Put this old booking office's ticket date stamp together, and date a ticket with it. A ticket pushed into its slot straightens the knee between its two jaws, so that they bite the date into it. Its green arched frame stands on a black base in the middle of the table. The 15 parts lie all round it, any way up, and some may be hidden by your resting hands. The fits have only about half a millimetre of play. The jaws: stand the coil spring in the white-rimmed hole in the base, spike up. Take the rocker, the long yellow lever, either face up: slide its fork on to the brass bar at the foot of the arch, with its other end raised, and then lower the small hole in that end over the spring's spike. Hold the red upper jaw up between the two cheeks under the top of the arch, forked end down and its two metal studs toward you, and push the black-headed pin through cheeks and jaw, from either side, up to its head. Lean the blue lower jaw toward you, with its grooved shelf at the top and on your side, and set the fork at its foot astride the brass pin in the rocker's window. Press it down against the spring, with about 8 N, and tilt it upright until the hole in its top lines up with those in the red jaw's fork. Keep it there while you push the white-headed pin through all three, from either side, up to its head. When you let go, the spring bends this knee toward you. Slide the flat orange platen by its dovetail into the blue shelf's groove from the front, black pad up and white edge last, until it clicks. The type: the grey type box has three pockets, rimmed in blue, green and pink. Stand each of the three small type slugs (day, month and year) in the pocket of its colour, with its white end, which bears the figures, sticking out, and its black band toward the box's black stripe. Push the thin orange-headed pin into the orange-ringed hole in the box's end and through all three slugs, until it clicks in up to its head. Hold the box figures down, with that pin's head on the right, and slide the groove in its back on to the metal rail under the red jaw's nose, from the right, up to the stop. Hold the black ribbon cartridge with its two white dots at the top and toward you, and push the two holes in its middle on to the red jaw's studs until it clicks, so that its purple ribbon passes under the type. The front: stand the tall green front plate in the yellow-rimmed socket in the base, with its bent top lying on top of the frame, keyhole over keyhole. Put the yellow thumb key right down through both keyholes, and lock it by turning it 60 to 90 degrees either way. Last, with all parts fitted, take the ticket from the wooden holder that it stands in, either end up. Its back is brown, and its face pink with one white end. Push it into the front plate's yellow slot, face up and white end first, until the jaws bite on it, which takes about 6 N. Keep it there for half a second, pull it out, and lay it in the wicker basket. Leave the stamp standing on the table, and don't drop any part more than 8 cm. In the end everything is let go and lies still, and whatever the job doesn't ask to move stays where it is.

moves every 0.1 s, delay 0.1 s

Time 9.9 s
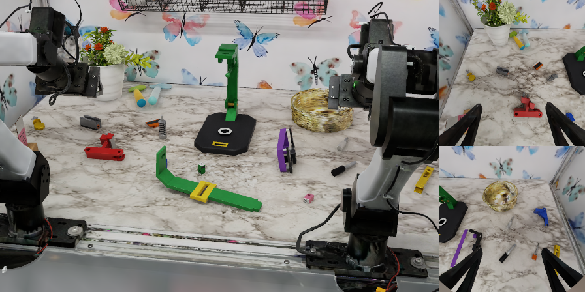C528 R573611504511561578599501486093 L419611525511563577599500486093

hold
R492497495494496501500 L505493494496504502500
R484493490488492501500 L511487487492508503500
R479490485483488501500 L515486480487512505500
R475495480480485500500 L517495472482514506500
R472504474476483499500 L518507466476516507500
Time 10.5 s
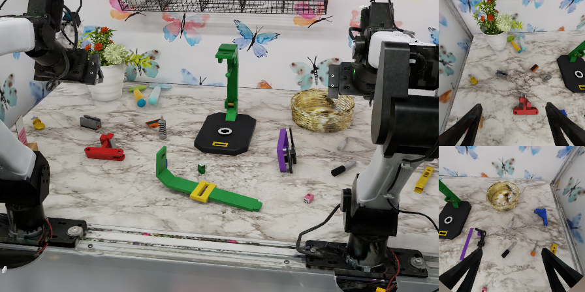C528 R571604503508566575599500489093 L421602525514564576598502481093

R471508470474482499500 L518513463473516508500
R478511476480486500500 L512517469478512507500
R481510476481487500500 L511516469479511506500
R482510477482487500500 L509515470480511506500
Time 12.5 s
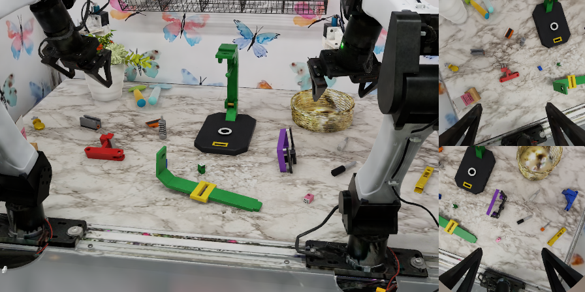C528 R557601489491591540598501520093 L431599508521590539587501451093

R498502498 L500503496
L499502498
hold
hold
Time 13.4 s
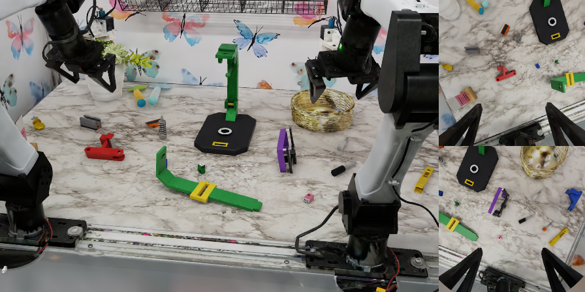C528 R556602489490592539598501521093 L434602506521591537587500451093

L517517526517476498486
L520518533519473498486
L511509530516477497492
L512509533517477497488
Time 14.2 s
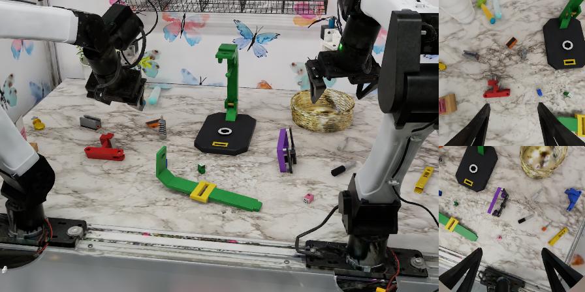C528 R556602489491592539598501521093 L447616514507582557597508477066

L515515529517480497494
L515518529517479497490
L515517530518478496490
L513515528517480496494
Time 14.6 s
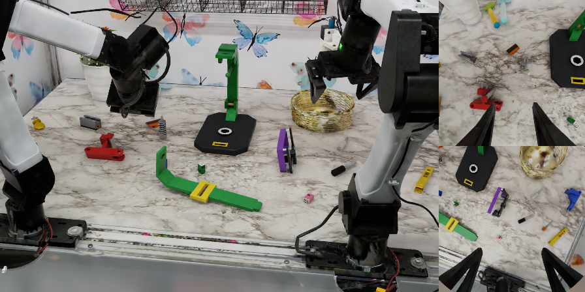C528 R556602489491592539598501521093 L454625521498576565599509492051

L513517528518479496500
L513515528519479496500
L512511525518481496500
L511506525518482496500
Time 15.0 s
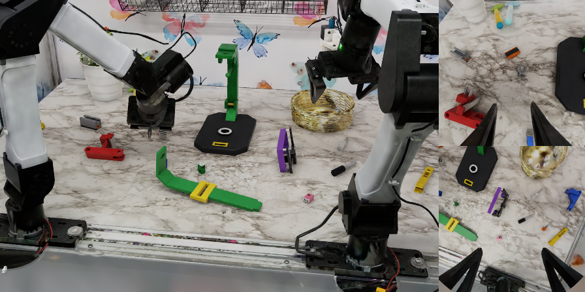C528 R556602489491592539598501521093 L460636526488569571599510507048

L509499525519482495500
L508499523518483496500
L505500518515485497500
L501499515513486498500
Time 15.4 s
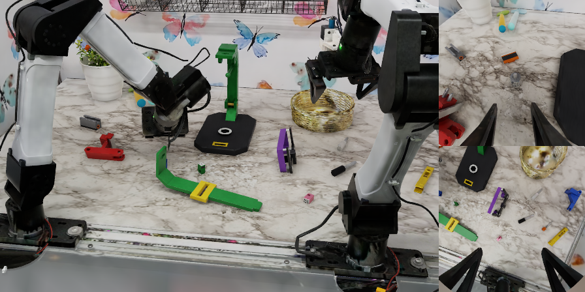C528 R556602489491592539598501521093 L464641532480562576598506521048

L500498513512488498500
L499498512512489499500
L498499509511490500500
L497499509510491501500
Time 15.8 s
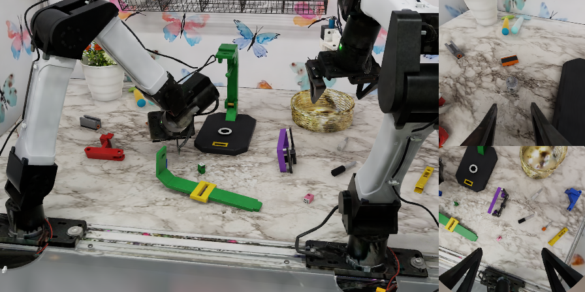C528 R556602489491592539598501521093 L465643535475557578596503529048

L497499510509492501500
L496498509508493501500
L496496507507494501500
L495495505506495501500
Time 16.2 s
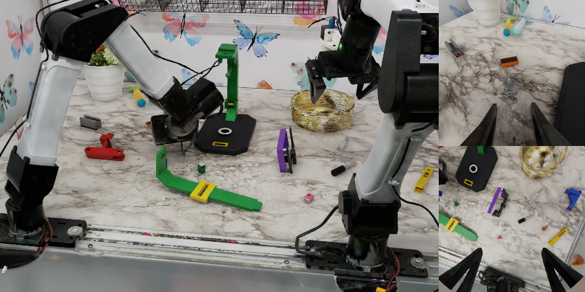C528 R556602489491592539598501521093 L466645536472554579594501533048

L495494505505495501500
L494495504505496502500
L494495504505496502500
L493497502504497502500
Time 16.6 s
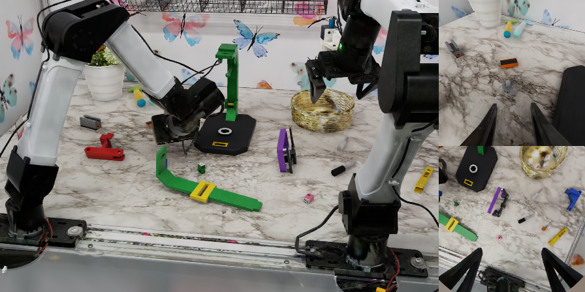C528 R556602489491592539598501521093 L466644537471553580594500535048

L495498502503497502500
L497499501
L498500500
hold
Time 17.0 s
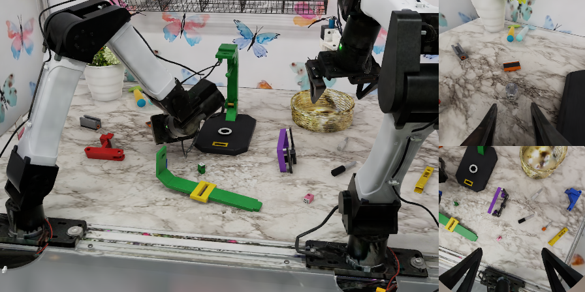C528 R556602489491592539598501521093 L465643538468549581593500537048

hold
hold
hold
L499501503
L497502506
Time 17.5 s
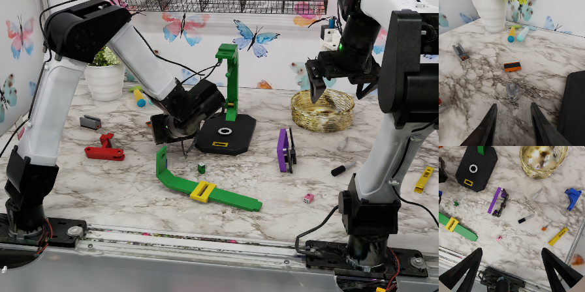C528 R556602489491592539598501521093 L465643538467549581593501537048

L497504509
L497506511
L497508512
L498508511
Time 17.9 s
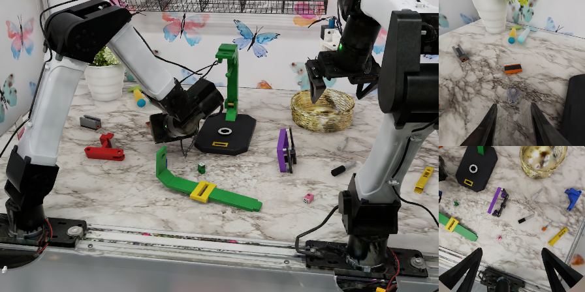C528 R556602489491592539598501521093 L464643540466549581592500538048

L500507508498503500500
L501507508498503499500
L502508508498503499500
L502509506498503499500
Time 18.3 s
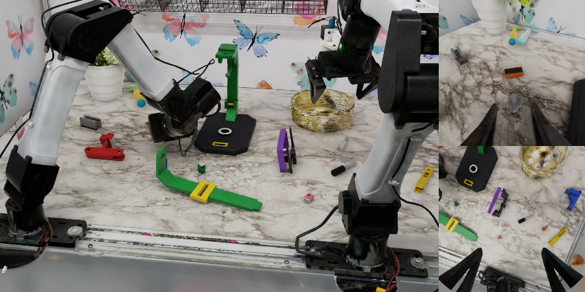C528 R556602489491592539598501521093 L463644542466548581592501538048

L502509506498503499500
L502508506498503498500
L502508505498502498500
L502507503498502499500
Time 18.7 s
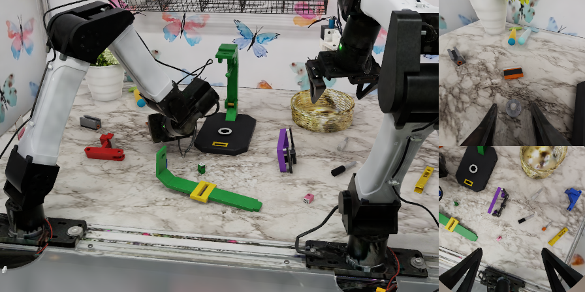C528 R556602489491592539598501521093 L462645544466548581592501538048

L503507501498502499500
L503505501498503499500
L503504501498503498500
L503504501498502498500
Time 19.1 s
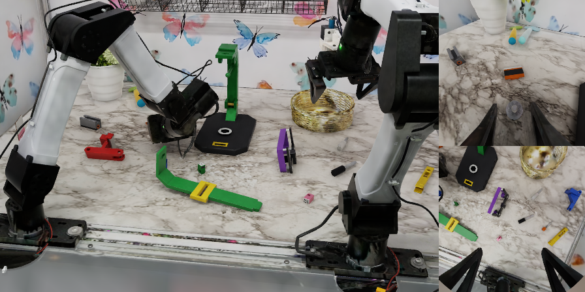C528 R556602489491592539598501521093 L462646544466548581592501538048

L502504501
L501504500
L500503500
hold
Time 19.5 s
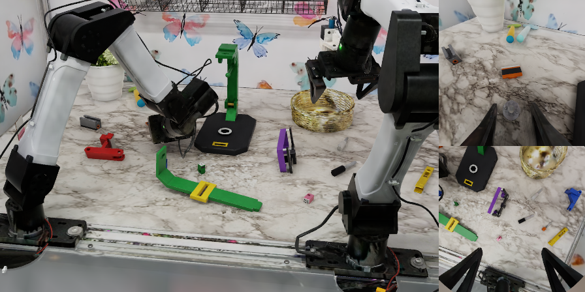C528 R556602489491592539598501521093 L463647544468550581593500537048

hold
hold
hold
L499500499500500501462
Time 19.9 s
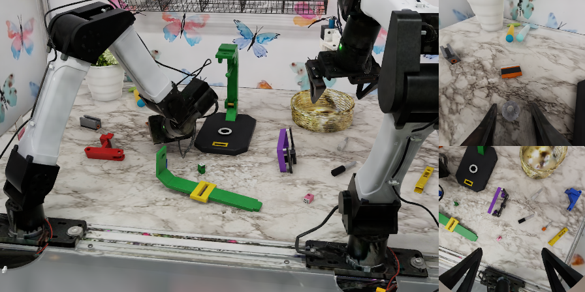C528 R556602489491592539598501521093 L463647545468550581593500537048

L499500499500500501462
L499500499500500501480
L499500499500500501492
L500500499500500501492
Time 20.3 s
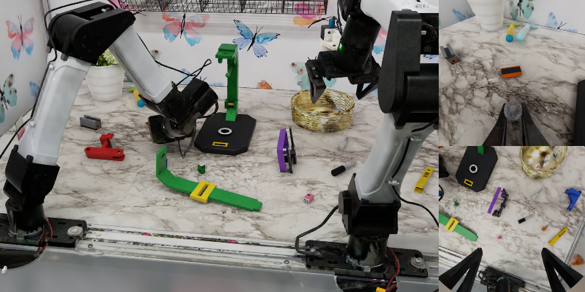C528 R556602489491592539598501521093 L463647545468550581593500537018

L500500499500500501492
L499496500
L498493500
L498484500
L498476500
L498471500
L500467501
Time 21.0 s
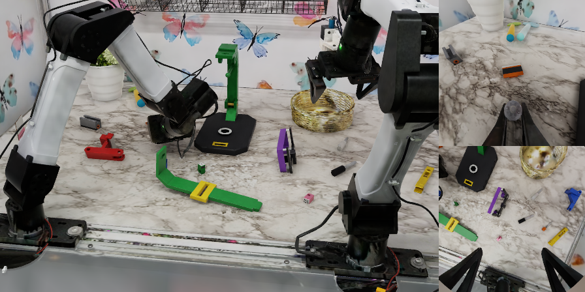C528 R556602489491592539598501521093 L462646544467551580593503536018

L502470504503500497490
L503475504503499497490
L503481504503499497490
L503482504502499497490
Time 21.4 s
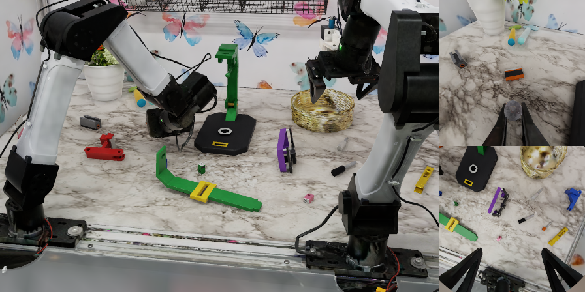C528 R556602489491592539598501521093 L461643543467551579593504536018

L503483504503500497490
L503482504503500497490
L503484504503499496490
L503488504503499497490
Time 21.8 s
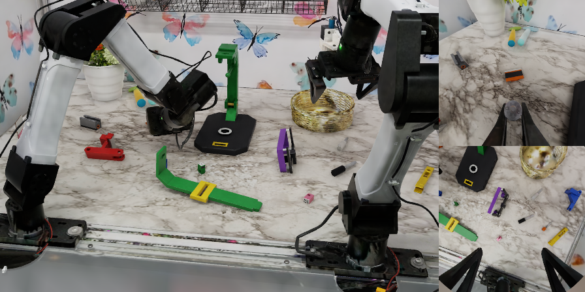C528 R556602489491592539598501521093 L462641544467551580593504536018

L502494502
hold
L498501499
L498501499
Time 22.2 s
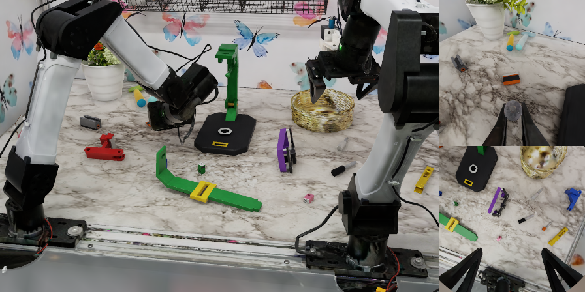C528 R556602489491592539598501521093 L463638545468550581593501536018

L498501499
L498501499
L498501499
L498501499
L499501499
L499501499
hold
L507494491
L515487484500501500490
L525481478500502500490
L536475475501505499490
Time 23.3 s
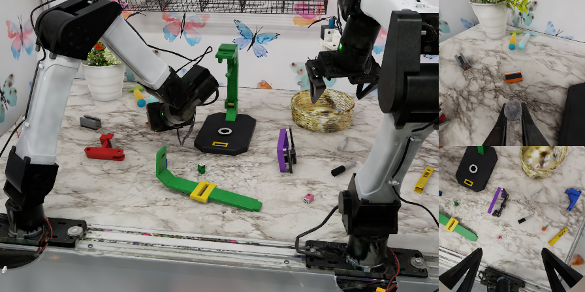C528 R556602489491592539598501521093 L463638542467550580593502537018

L539473475501505499490
L524482482
L524487484499503501490
L528491484499504502490
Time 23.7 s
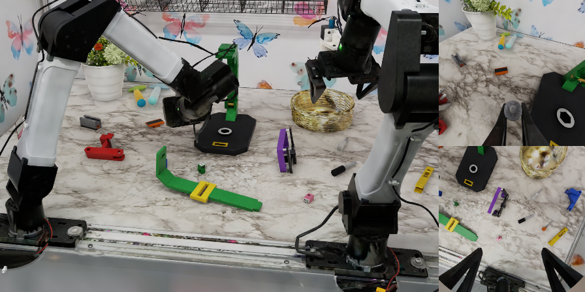C528 R556602489491592539598501521093 L474631535473550582595500532018

L539491481500506501490
L533496485500505502490
L532509489499505504490
L532517493498506505490
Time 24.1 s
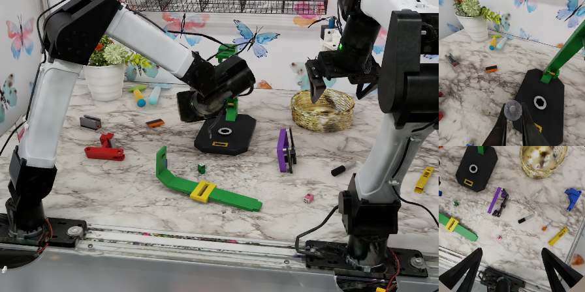C528 R556602489491592539598501521093 L485626531479549585596496526018

L541519494498508505490
L544521502499510504490
L542522510499511503490
L535524517499511503490
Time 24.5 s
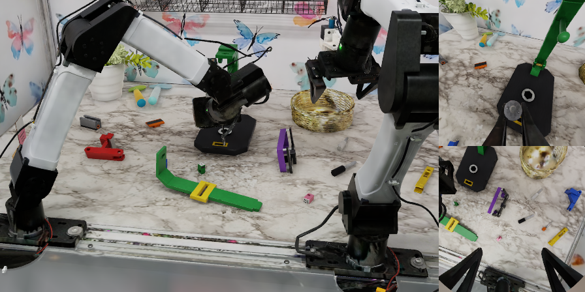C528 R556602489491592539598501521093 L494630531483549586598498521018

L530521514498510502490
L523517517498509501490
L517513519498508500490
L513513519498508500490
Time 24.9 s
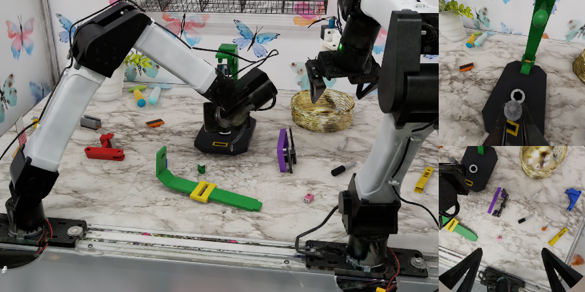C528 R556602489491592539598501521093 L500633534488548587599500514018

L512515517498508501490
L511518512497508502490
L510520506497507502490
L507521505496506503490
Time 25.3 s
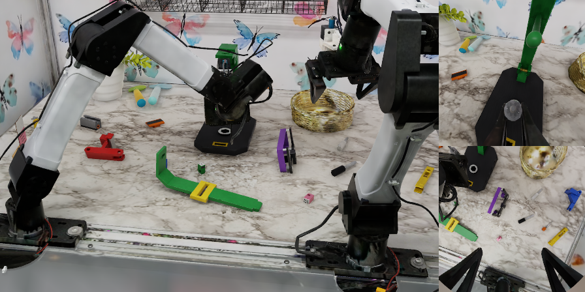C528 R556602489491592539598501521093 L501632540492547588599498510018

L506521505496505503490
L504521507496504503490
L504521508497504502490
L505520505497504502490
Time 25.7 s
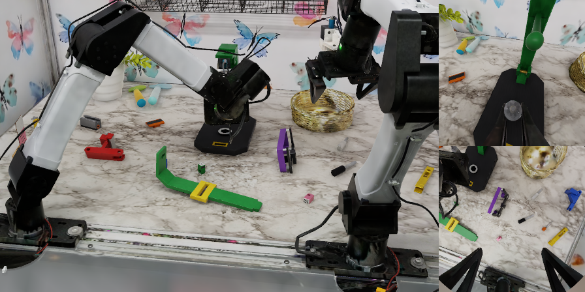C528 R556602489491592539598501521093 L501633542493547588600499509018

L506519502497504502490
L506518501496504502490
L506518501496504502490
L506518501496503502490
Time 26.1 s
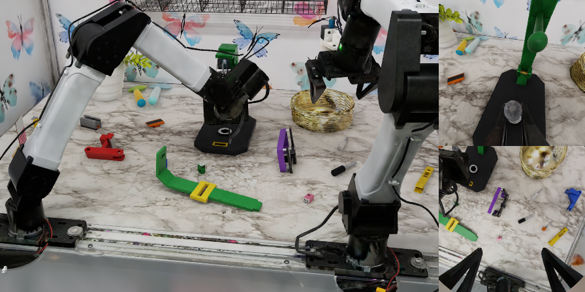C528 R556602489491592539598501521093 L501633543493547588600499508018

L506518501496503502490
L505515501497503501490
L505507501
L505499501
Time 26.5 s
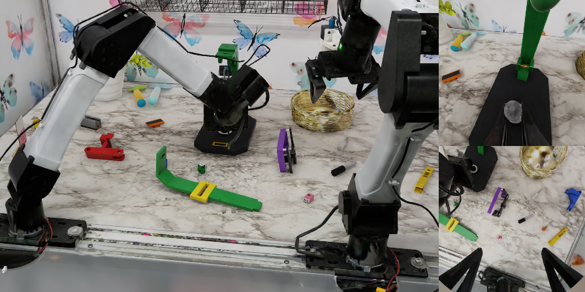C528 R556602489491592539598501521093 L501638543494550586600502506018

L503497501
L502497500
L501498500
L501498500
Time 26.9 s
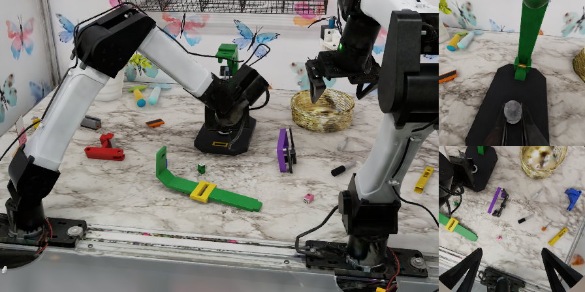C528 R556602489491592539598501521093 L502638543496550587600501505018

L501498500
L500498500
L500498500
L500498500
hold
L501498500
L500498500
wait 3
L500500499
L501502497
L501503497
L500505498
L499506498
L499506499
L499508498
L499508498
L498510498
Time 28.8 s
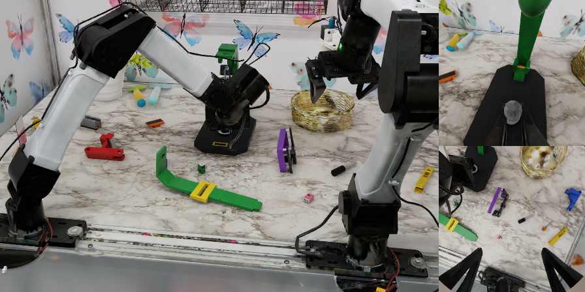C528 R556602489491592539598501521093 L502638543496549587600499505018

L498510498
L498511497
L498511497
L497511497
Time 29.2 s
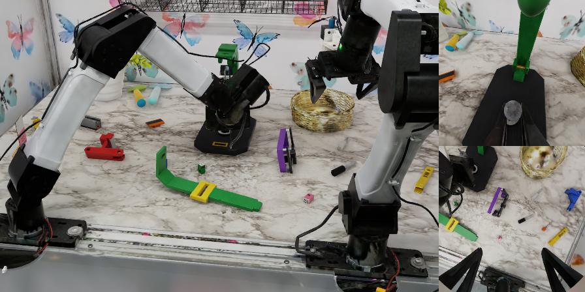C528 R556602489491592539598501521093 L503638543496549587600499505018

L497511497
L497511497
L497511497
L497512497
L497511496
L497508497
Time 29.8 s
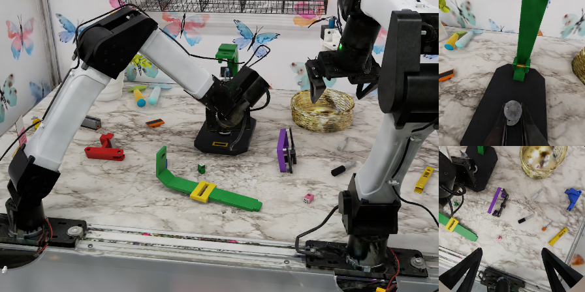C528 R556602489491592539598501521093 L502639543496549587600499505018

L498505497
L500502498
L500502499
hold
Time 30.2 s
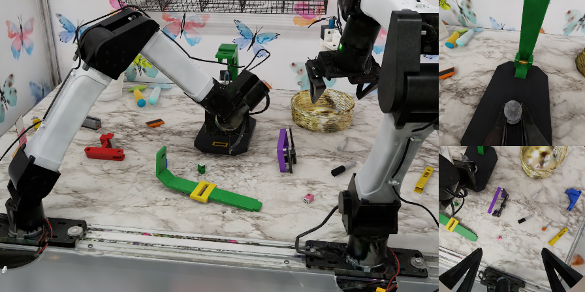C528 R556602489491592539598501521093 L502641542495550587600500506018

L500502499
L500502500
hold
L500501500
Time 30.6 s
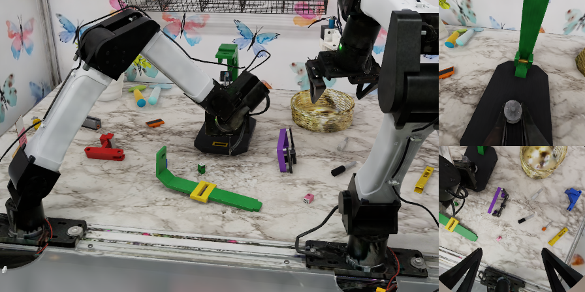C528 R556602489491592539598501521093 L502641542495550587600501506018

L500501499
L500502499
L500503499
L500503499
L500503499
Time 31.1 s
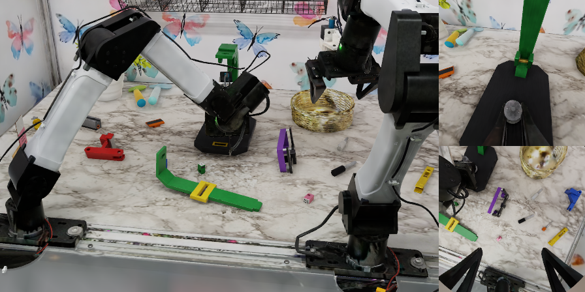C528 R556602489491592539598501521093 L502641542495549587600500506018

L500504499
L499505500
L499506500
L499507501
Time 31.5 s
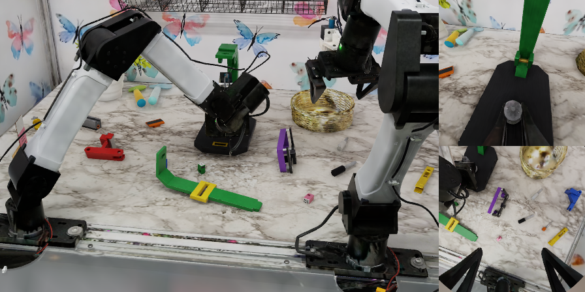C528 R556602489491592539598501521093 L502642542495549587600500506018

L498507501
L498507502
L498505501
L498505501
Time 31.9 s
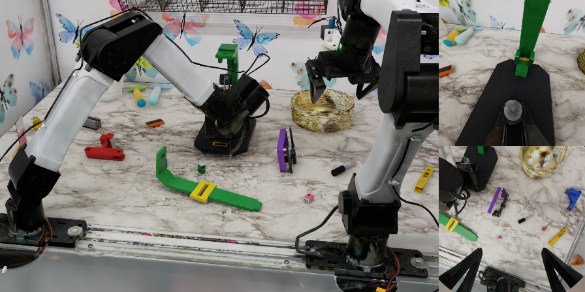C528 R556602489491592539598501521093 L502643542495549587600500506018

L498504501
L498504501
L498504501
L498504501
L498504501
L499503501
L500503500
L500503499
L501503499
L501502499
L500502499
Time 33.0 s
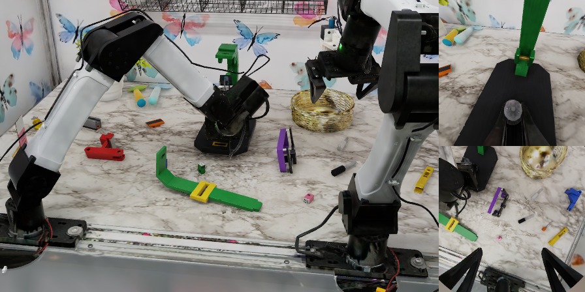C528 R556602489491592539598501521093 L502644543495549587600500506018

hold
hold
hold
hold
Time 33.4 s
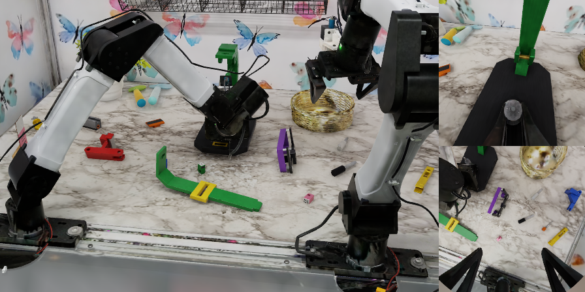C528 R556602489491592539598501521093 L502644543495549587600500505018

L500500499499500500526
L500500499499500500526
L501499499499500500518
L501496500
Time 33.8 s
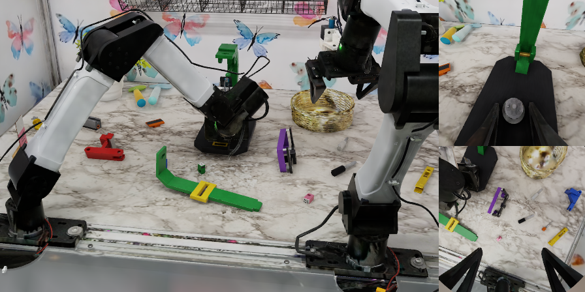C528 R556602489491592539598501521093 L501645542495551586600502505043

L503493496
L504489493
L504483483502499497500
L505476474502499497500
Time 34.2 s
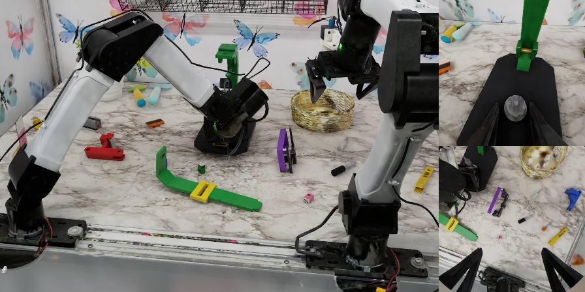C528 R556602489491592539598501521093 L501646541494552585600503505043

R508502501498504501500 L504476476502500498500
R517504502497507501500 L503476485503499497500
R528511503494512502494 L499478497504497496500
R536517504491515502494 L498478502505497496500
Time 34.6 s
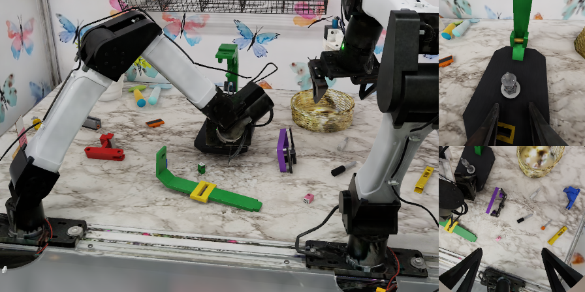C528 R559602489492592538599501517092 L503645534496554584600505502043

R532518504491513502500 L499478504505497496500
R532520505491512502487 L499477504505497495500
R533520505492511502487 L500478504505497495500
R536522506493511502493 L501483503504498496500
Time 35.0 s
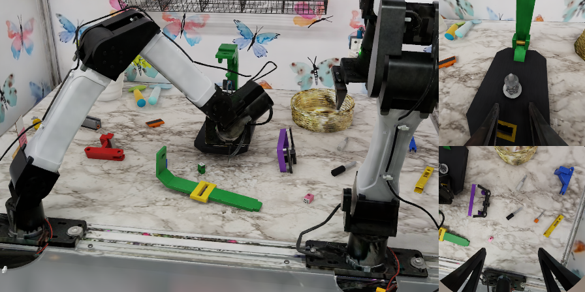C528 R570608490496595531600504500078 L502643534495553585600503503043

R537524508493510502486 L501492502503499498500
R536525508494510502486
R536525508494510502492 L501502501
R536525509494510501486 L501503500
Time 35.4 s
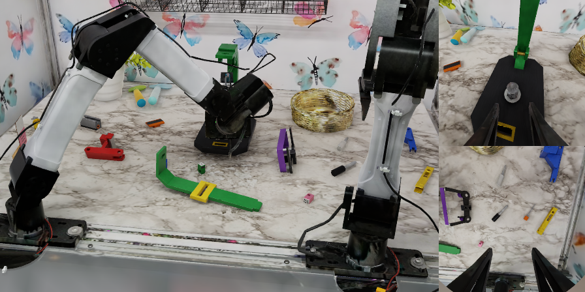C528 R582616492498597523599505485062 L502639535495550587600500505043

R536526509494510501487 L500503500
R537525509494510501493 L500504500
R540524510494511500500 L500504499
R541522511494511499500 L500503499
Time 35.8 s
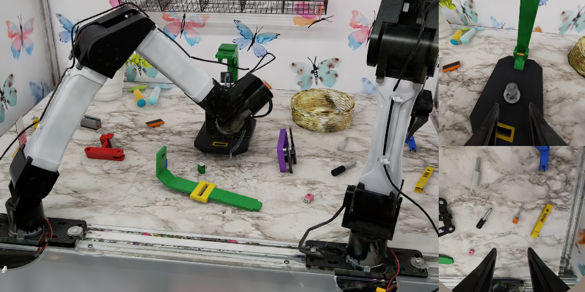C528 R592625493497599515596507474049 L502639535496550587600500505043

R540523510494512499500 L500503499
R539525508493513499500 L499503500
R536524506493514499500 L500503500
R531521505493513499500 L500503500
